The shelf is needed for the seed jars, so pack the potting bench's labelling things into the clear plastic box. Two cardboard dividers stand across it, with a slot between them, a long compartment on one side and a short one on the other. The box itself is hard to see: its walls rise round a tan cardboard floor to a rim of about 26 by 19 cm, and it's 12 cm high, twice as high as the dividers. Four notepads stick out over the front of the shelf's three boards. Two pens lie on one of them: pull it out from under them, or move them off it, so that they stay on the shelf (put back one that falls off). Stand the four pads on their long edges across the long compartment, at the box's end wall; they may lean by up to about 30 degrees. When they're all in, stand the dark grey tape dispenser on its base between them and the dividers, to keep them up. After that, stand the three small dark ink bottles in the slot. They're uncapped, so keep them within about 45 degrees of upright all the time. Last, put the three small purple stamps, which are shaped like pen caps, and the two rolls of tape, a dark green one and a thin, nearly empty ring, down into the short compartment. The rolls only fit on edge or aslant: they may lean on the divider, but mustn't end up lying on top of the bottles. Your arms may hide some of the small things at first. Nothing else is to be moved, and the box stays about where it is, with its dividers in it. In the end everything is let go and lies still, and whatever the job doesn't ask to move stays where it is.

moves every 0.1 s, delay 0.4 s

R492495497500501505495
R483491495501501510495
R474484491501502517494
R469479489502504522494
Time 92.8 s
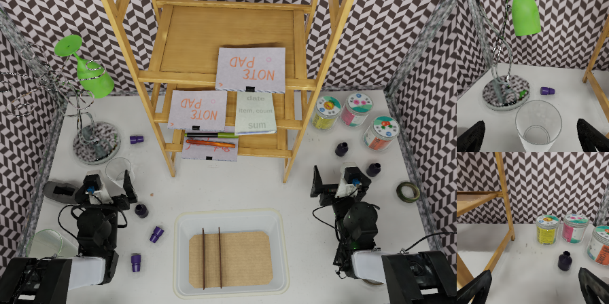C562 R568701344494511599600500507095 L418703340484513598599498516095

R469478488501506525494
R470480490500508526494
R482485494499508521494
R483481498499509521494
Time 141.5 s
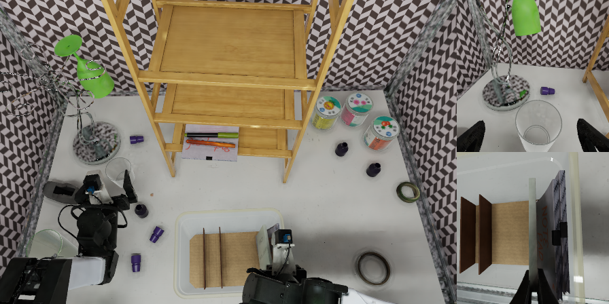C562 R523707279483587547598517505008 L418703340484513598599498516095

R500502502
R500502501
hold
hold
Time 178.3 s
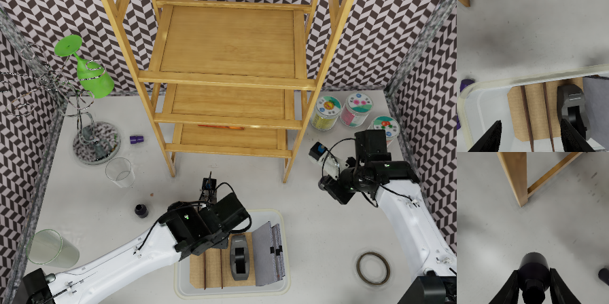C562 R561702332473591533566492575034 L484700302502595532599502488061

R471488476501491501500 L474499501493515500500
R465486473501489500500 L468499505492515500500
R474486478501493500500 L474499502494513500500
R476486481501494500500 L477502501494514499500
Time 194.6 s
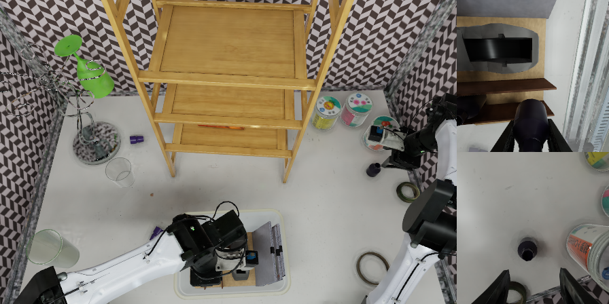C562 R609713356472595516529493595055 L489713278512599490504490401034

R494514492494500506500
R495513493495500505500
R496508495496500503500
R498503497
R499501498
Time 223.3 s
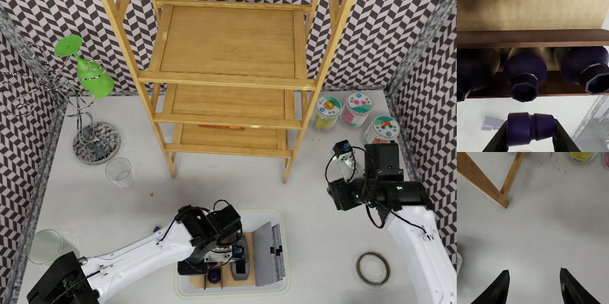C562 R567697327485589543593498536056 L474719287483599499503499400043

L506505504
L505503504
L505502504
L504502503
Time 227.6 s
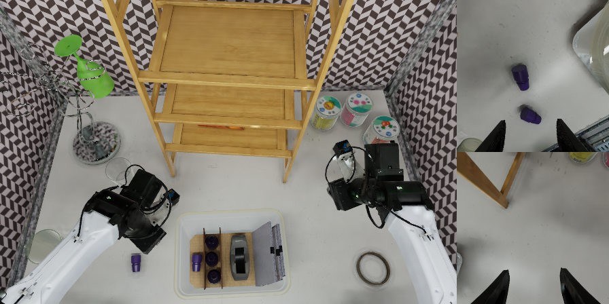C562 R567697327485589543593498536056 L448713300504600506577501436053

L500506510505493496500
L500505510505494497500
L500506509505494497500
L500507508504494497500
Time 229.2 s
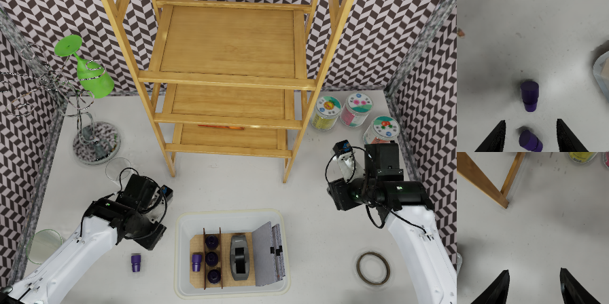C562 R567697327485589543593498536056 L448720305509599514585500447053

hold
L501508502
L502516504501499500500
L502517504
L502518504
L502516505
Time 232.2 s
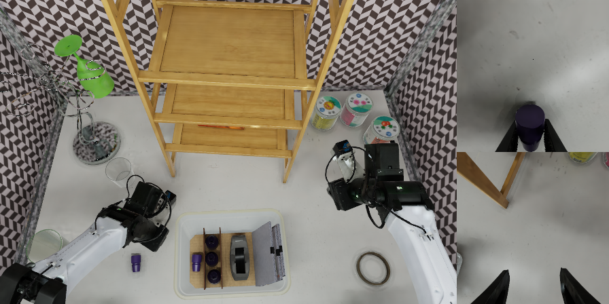C562 R567697327485589543593498536056 L448733306509599515585500448026

L500499501500500500507
hold
hold
hold
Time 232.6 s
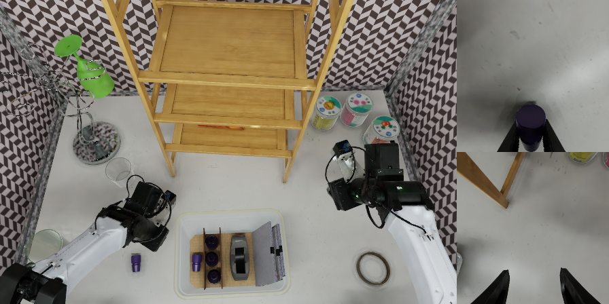C562 R567697327485589543593498536056 L448733306509599515585500448025

hold
L499489498
L499478498
L502461498502497501500
L505449497504493501500
L509442493505488503500
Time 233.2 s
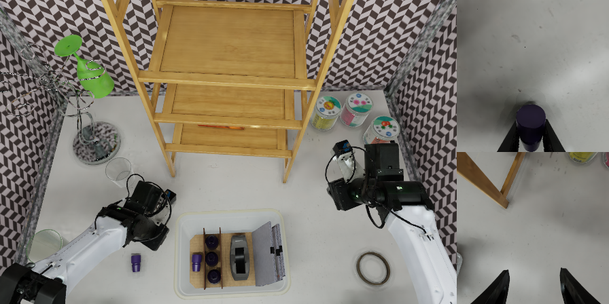C562 R567697327485589543593498536056 L448732307509598515585500448025

L510441490504484504500
L513445488503480505500
L514448487503477506500
L520459487503475506500
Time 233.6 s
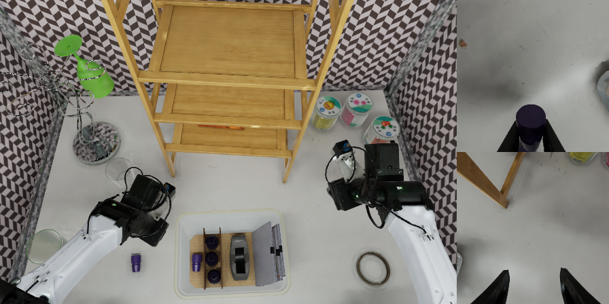C562 R567697327485589543593498536056 L451717308508597521587503451025

L524469488504474507500
L527489489504473508500
L528499490505473508500
L514503494504478507500
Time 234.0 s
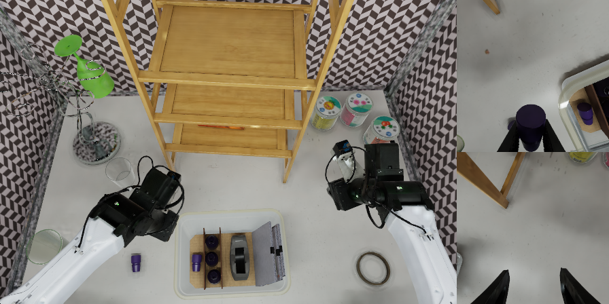C562 R567697327485589543593498536056 L461698307503596529593508465025

L509512497506479506500
L504517498506481505500
L505518499506484505500
L503521499505488505500
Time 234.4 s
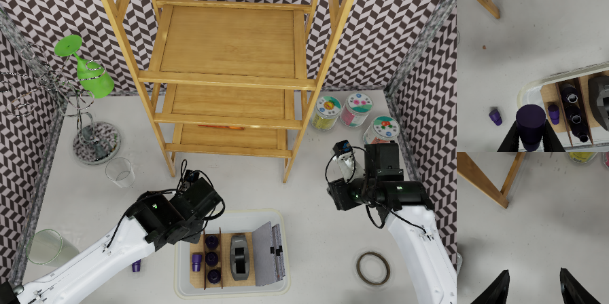C562 R567697327485589543593498536056 L474695303492595531597514482025

L498521501505490504500
L495520501505492503500
L495519501504494503500
L497517501503495503500
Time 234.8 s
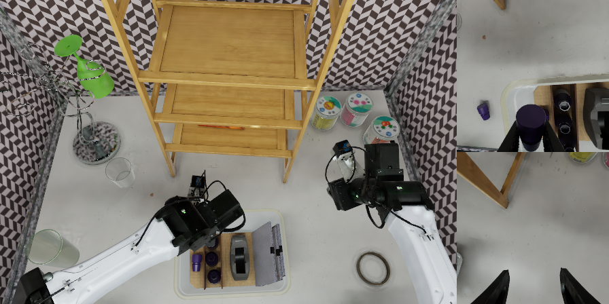C562 R567697327485589543593498536056 L477700302484593533598518498025

L498515501503496503500
L497515500503497504500
L496515500502497504500
L496515500502497504500
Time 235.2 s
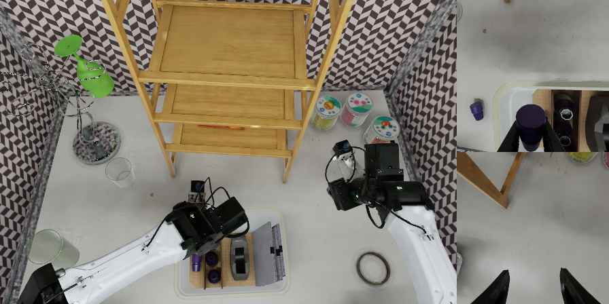C562 R567697327485589543593498536056 L476704302481592534598519505025

L496512501502498504500
L495509500502499504500
L495507500502500504500
L494506500501500504500
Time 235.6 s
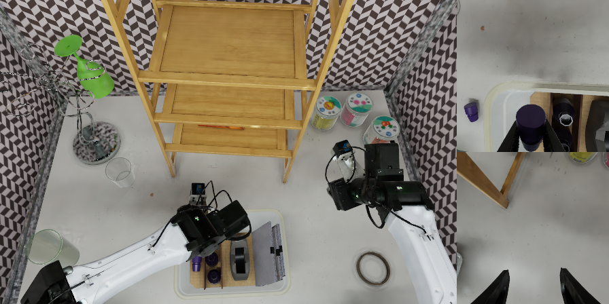C562 R567697327485589543593498536056 L477707302480592535598519507025

L494506500501500504500
L494506499501500504500
L495505499501500503500
L497503500
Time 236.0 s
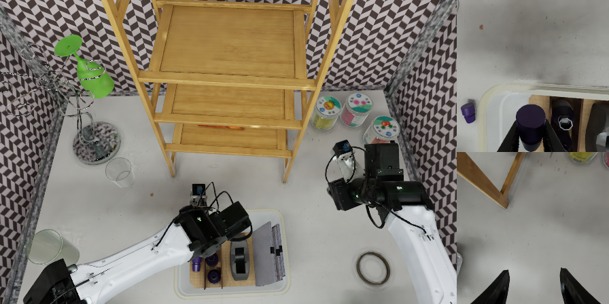C562 R567697327485589543593498536056 L477708302479591535598519508025

hold
hold
hold
hold
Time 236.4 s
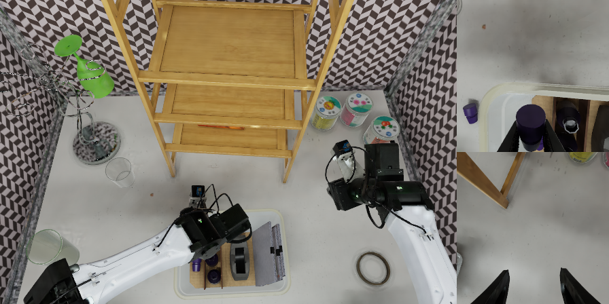C562 R567697327485589543593498536056 L475709302477590536597522508025

hold
L500506500
L499511501
L499516501
L501516502
L502510502
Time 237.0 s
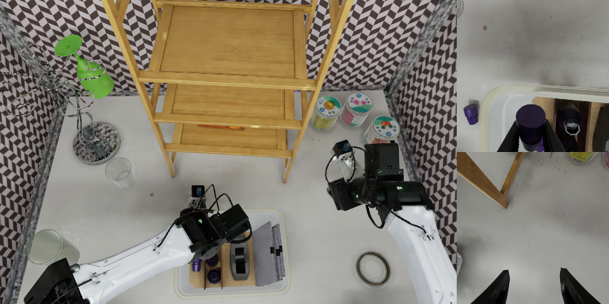C562 R567697327485589543593498536056 L475710302477590536597522508025

L503509502
L502508502
L501509502
L501510502
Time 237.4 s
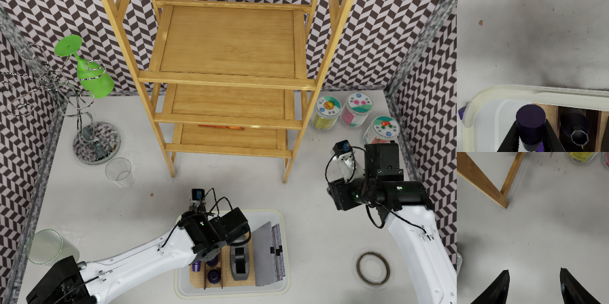C562 R567697327485589543593498536056 L475715302475590536597523508025

L501509502
L502509503
L502507503
L502504502
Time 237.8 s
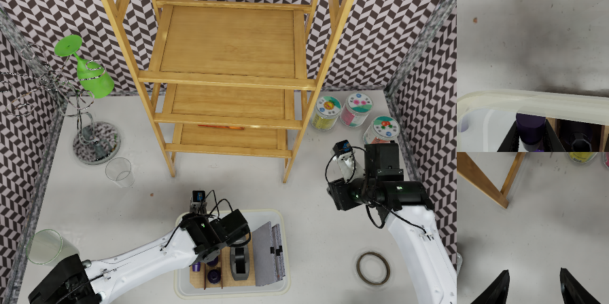C562 R567697327485589543593498536056 L475718302476590536597522508025

L501502501
hold
hold
hold
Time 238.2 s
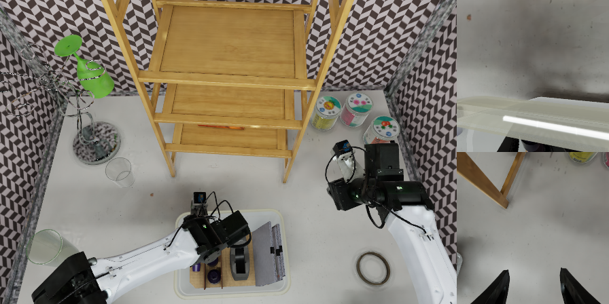C562 R567697327485589543593498536056 L476720302476590536597522508025

hold
L499500501500500500514
L499500501500500500507
hold
hold
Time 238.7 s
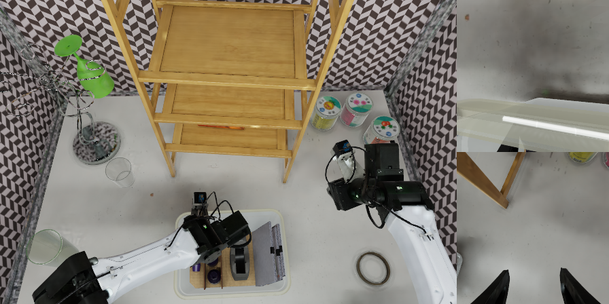C562 R567697327485589543593498536056 L476720302477590536597522508025

hold
hold
hold
L500496499
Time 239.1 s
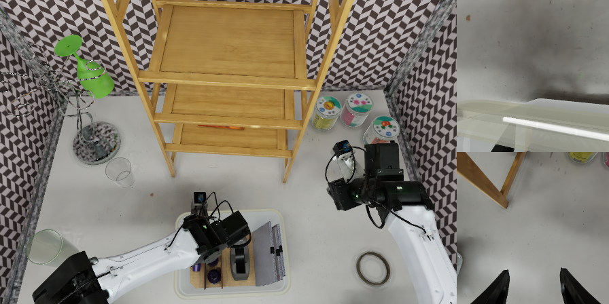C562 R567697327485589543593498536056 L476720303476590537597522509033

L501491499
L503479499
L505467499
L503450496498500498500
L497440491497500496500
L477444484494500495500
L461451479493500494500
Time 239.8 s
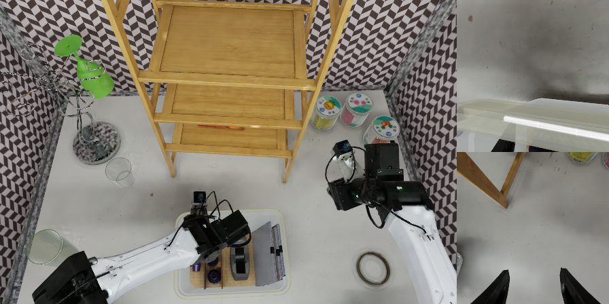C562 R567697327485589543593498536056 L476717303476590537597522509033

L450471478491500494509
L449489478491501495509
L456502479490502497506
L463511481491503496512
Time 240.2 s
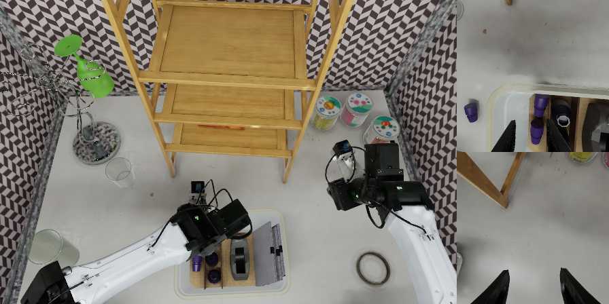C562 R567697327485589543593498536056 L474701302482592536598515510033

L468516484492503495511
L469520484493503493506
L483512491496504493500
L487515493498504492500
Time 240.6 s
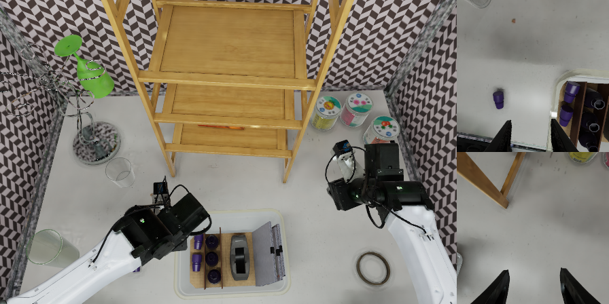C562 R567697327485589543593498536056 L457699297485595528599512512046

L487519494498504492500
L482524493498503493500
L487517495499503493500
L494514499500504493500
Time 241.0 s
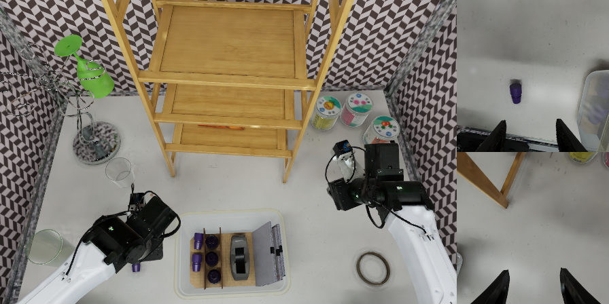C562 R567697327485589543593498536056 L446705292488597522599509512052

L498512501501504494500
L498512500501504495500
L500510501501504495500
L501507502502503495500
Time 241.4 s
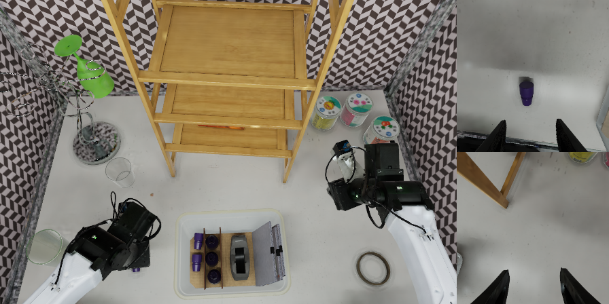C562 R567697327485589543593498536056 L439713289491598517599507513052

L501505503502502495500
L501504502502502496500
L501504502502502496500
L501504502501502496500
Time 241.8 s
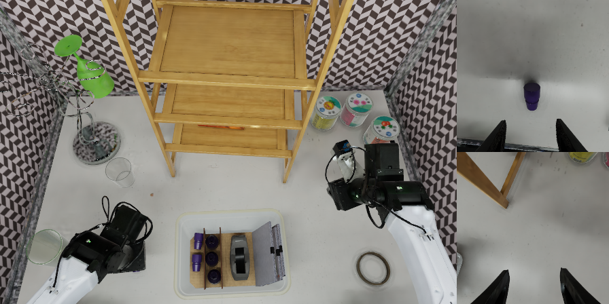C562 R567697327485589543593498536056 L436718287493599516599505512052

L502503502501502496500
L504500502502502496500
L505499502502502497500
L505498502502502497500
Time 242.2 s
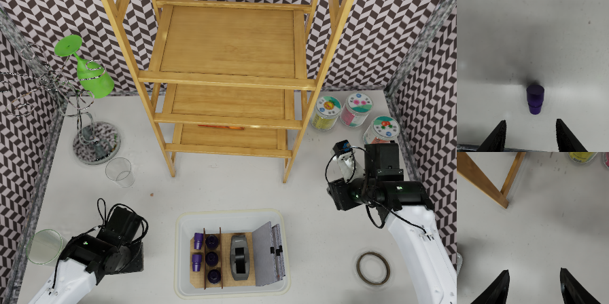C562 R567697327485589543593498536056 L434720287494599515599504512052

L505498503502501497500
L505498503502501497500
L504498502
L503499501
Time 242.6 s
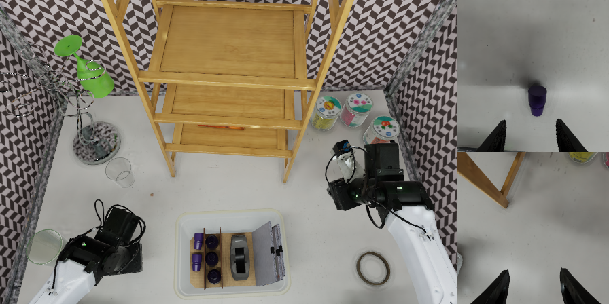C562 R567697327485589543593498536056 L434721287495599515599503511052

hold
hold
hold
hold
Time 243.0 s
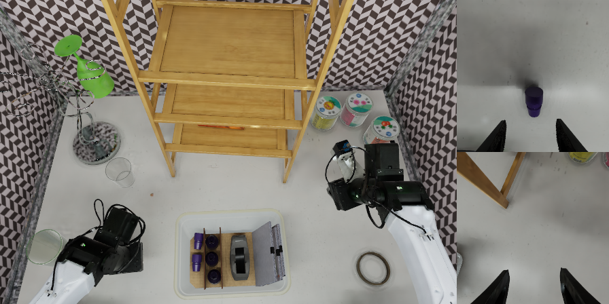C562 R567697327485589543593498536056 L435720288498598517599501511052

L501510502
L501518503
L501518503
L502516505
L503512507
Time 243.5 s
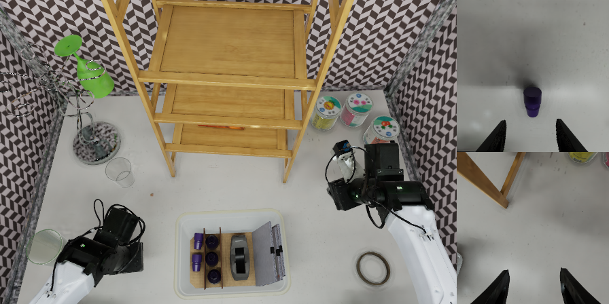C562 R567697327485589543593498536056 L435720288498598518599500510052

L502513506
L501512504
L501509504
L501508504
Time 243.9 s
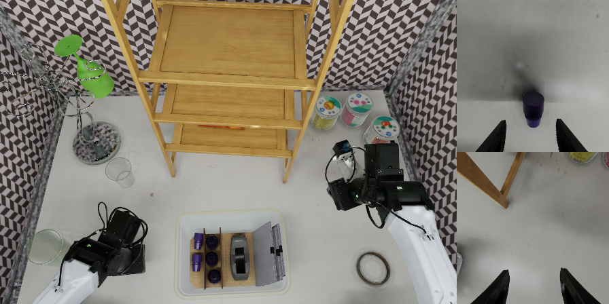C562 R567697327485589543593498536056 L436726288498599516599500510052

L501508504
L500510503
L500508502
L500505502500500500495
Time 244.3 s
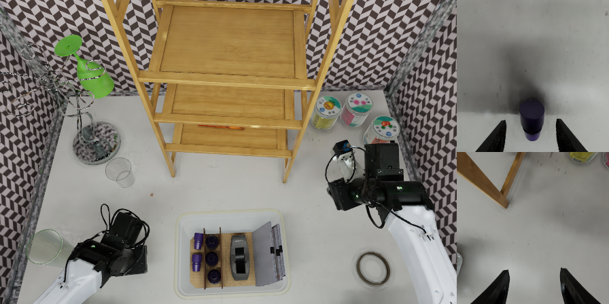C562 R567697327485589543593498536056 L436730288498599517599500510052

L500502503500499500495
L500501502500499500494
L499501501500499501494
L499500501500499500494
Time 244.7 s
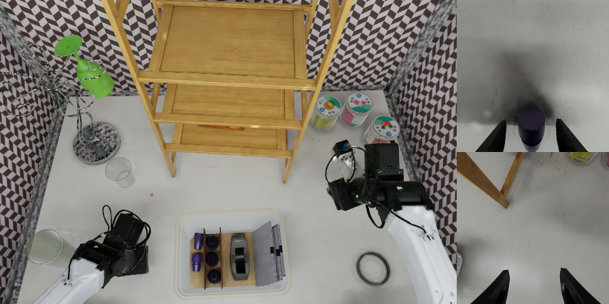C562 R567697327485589543593498536056 L436732288498599517599500510050

L499500501500499501494
L499500501500499501494
L499500501500500500494
L499499501500500500494
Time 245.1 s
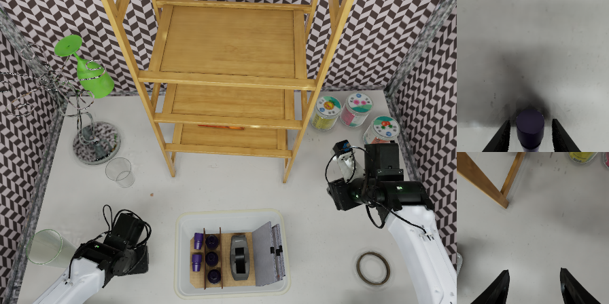C562 R567697327485589543593498536056 L436732289498598517599500510042

L499499501500500500494
L500499501500500500494
L500499501500500500494
L500499501500500500494
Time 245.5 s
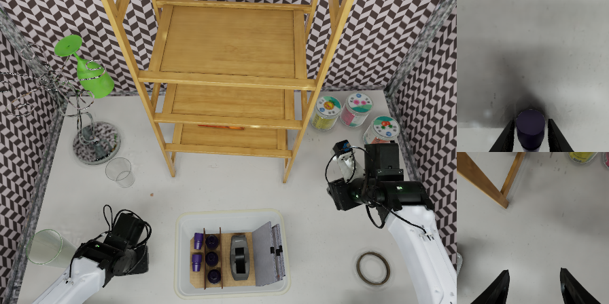C562 R567697327485589543593498536056 L436733288498599517599500511033

L500499501500500500494
L500499501500500500494
L500499501500500500495
L500499500500500500495
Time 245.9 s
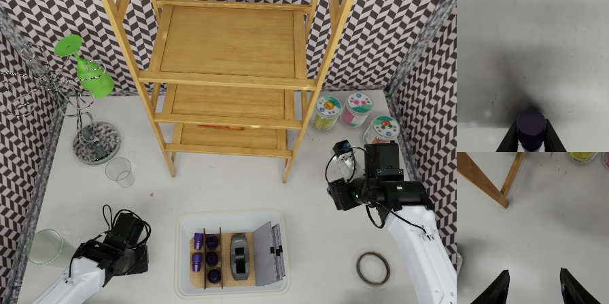C562 R567697327485589543593498536056 L436733288498599517599500511026

L501499500500500500507
hold
hold
hold
hold
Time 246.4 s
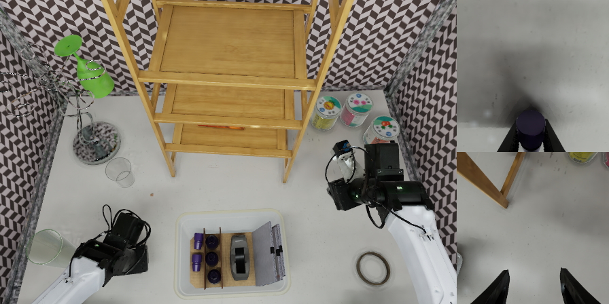C562 R567697327485589543593498536056 L436733289498599517599500511025

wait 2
R510503501496498498510 L500489500
R520507503493496495510 L500478499
R530510505489494493512 L507466497500501501500
R535512505487492491507 L513462492498501502500
R530511501488491492500 L512468488495501503500
R530511499487490491507 L512472484493499504500
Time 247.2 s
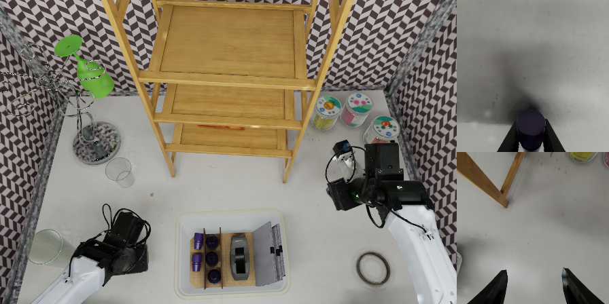C562 R569697328486590541593498537065 L436730290498598517599500511025

R532512497486490490507 L512473482492498506500
R536513499485490490500 L517470482492498506500
R539514498484490489507 L518469483492497506500
R539515497484489489507 L518470482492497507500
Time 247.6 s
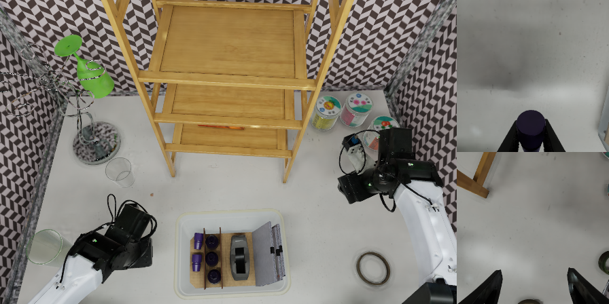C562 R579700331490595530591496542074 L442717291500598519600499507025

R539514496483489489500 L518471481492497508500
R528510493487491492500 L508482484493497507500
R530511493486491492500 L510484485494496508500
R534512493484490491500 L514485484493497509500
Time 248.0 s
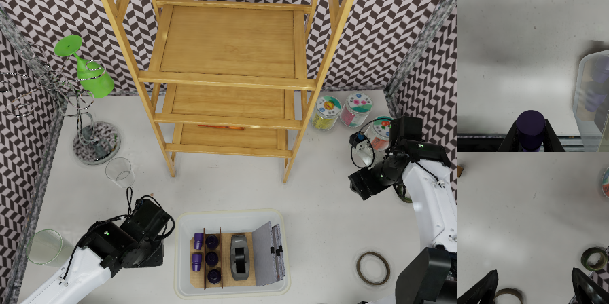C562 R590704335497598519587493550084 L452706288498599514600501504025

R538513496483490490500 L522482485493499508500
R542517495481490489500 L525487485494498508500
R543518492480489489500 L524493483493498509500
R539514492481490490500 L520498483493498509500
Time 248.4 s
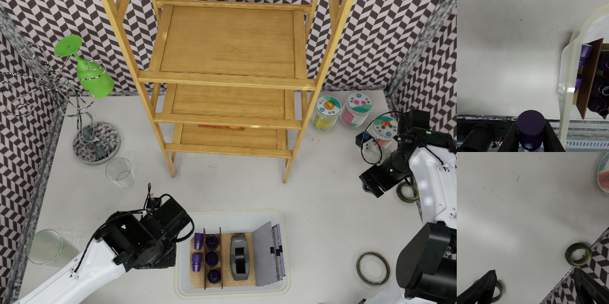C562 R599706337503600509582492557084 L460699285494599509600506503025

R540516491481490490500 L517510484493498509500
R537516490481490491500 L512518484493497508500
R533515489482491492500 L509520485493498508500
R527514488484493494500 L505522488494498506500
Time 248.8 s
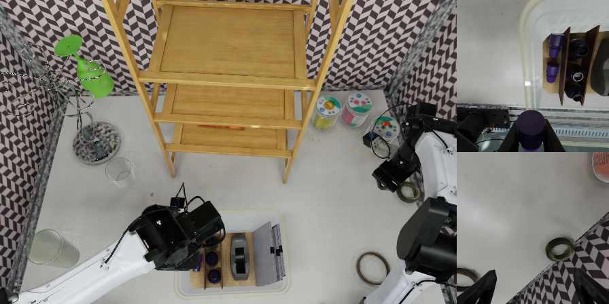C562 R612711340513599498576492565084 L472695283489599505599511500025

R520512487486494495500 L502521491496498504500
R515509488488495496500 L500520492497498503500
R512509488489496497500 L498521492497499504500
R510508489490497497500 L498520493497499504500
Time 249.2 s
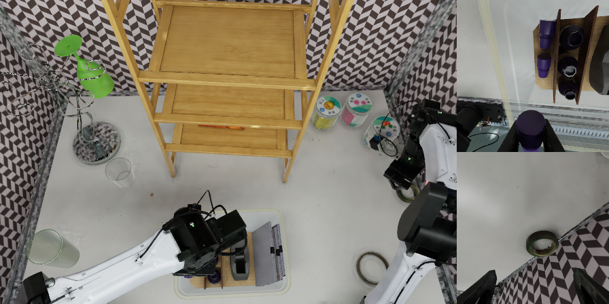C562 R622716341521597488570493571084 L476701280482598500598518499025

R510508488491497498500 L497518493497499504500
R509508489491498498500 L497516493497499503500
R509507489491498498500 L496515493497500503500
R509508490491498498500 L496516493497500504500
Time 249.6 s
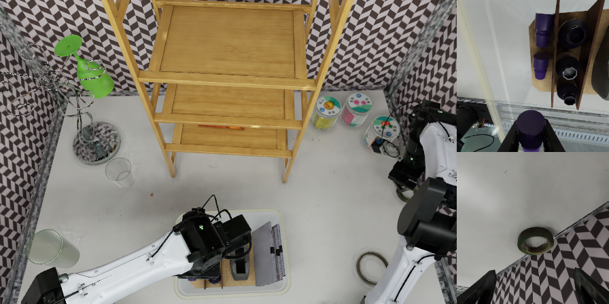C562 R625718341525596484568494573084 L477705279481598499598519499025

R507507489492498499500 L495514493497500504500
R506506489492499499500 L495511493497500504500
R505504489493499499500 L494508493497499503500
R504504489493499499500 L494507493497499503500
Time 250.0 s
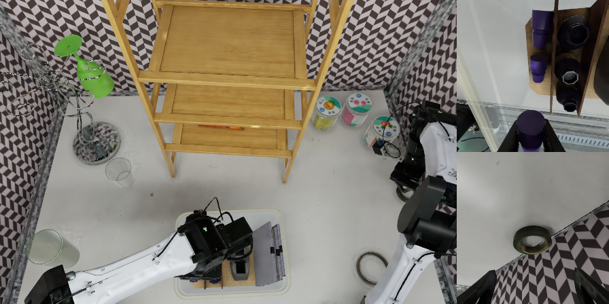C562 R627719341527595483566495575084 L478708279481598499598519499025

R503504489493499500500 L494507493497499504500
R503505489493499500500 L493507493497499504500
R502504490494500500500 L494505494498500503500
R501503492496500500500 L495503496
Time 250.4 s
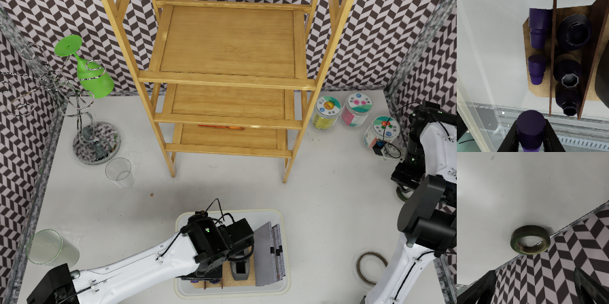C562 R628720341528594482566495575084 L478709279481598498598519499025

R500500496 L497501498
R499499498
hold
hold
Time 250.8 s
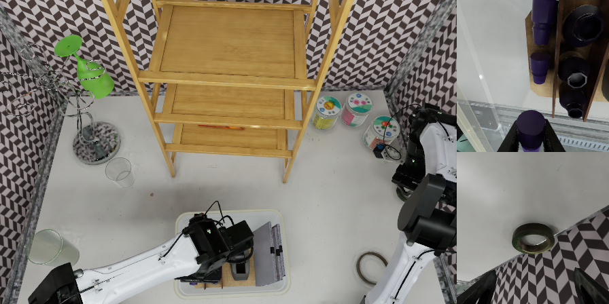C562 R629721339528593478566498575084 L477711277479598496598521499025

hold
hold
R503510500 L499504499
R505520499 L498509499
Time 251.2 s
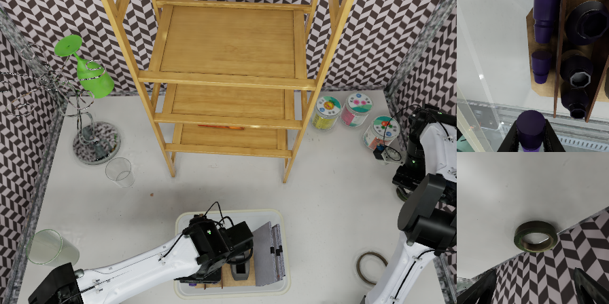C562 R628721339528593477566499575084 L477711277478598496598522499025

R505519499 L499508500
R505522500 L503508502
R504522503 L505508503
R503524502 L505509503
R503520502 L505507503
R503518502 L506508504
